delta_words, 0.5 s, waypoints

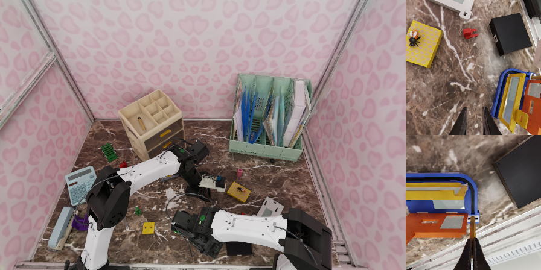R 4 840 193, 0 100 2, 83 1 -56, 5. L 7 812 358, 46 84 -29, -30 -16 -94, 20. Camera 912, -1 77 63, 100 1 0

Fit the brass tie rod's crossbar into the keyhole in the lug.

R up 2 tipaway 0 open 16 L right 0 open 1
